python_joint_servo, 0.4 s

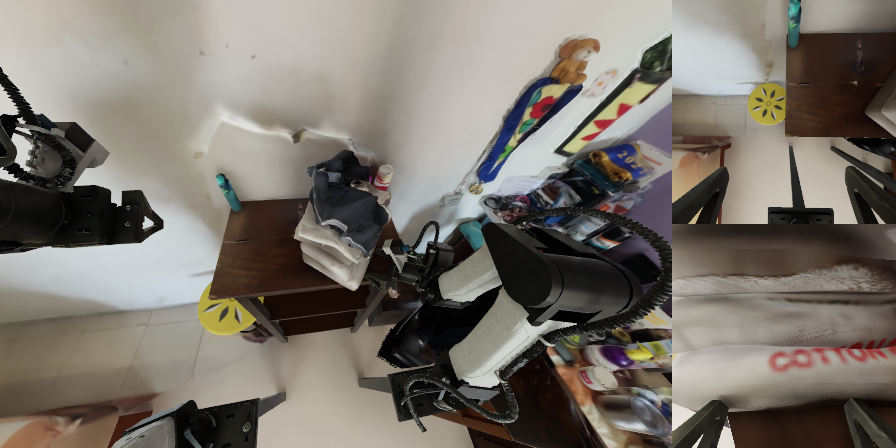R joints -14 109 21 47 -65 -35, 312 -170 30, 53 80 -28, 82 -57 -6, 94. L joints 12 76 99 -83 5 10, 277 292 317, 51 1 -86, 1 -100 -1, 94. Camera 53 12 575, 60 -14 -79, -14 -99 6
right.servo_j([-0.246, 1.896, 0.361, 0.824, -1.131, -0.602])
right.gripper.move(0.094)
left.servo_j([0.212, 1.329, 1.730, -1.445, 0.096, 0.180])
left.gripper.move(0.094)

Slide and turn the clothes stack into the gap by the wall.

right.servo_j([-0.137, 1.935, 0.446, 1.014, -1.055, -0.498])
